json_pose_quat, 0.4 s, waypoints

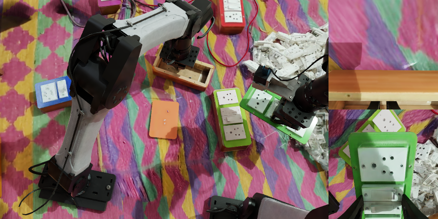R 255 -245 147, 6 14 -99, 92 -39 0, 56. L 399 24 18, 4 0 -100, -16 -99 0, 11. Camera 12 -6 704, 32 6 -94, 19 -98 0
{"right": {"position": [0.255, -0.245, 0.147], "rotation": [0.043, -0.833, -0.549, -0.062], "gripper": 0.056}, "left": {"position": [0.399, 0.024, 0.018], "rotation": [0.000, 0.996, -0.083, 0.020], "gripper": 0.011}}

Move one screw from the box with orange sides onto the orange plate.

{"right": {"gripper": 0.049}, "left": {"position": [0.398, 0.023, 0.015], "gripper": 0.000}}
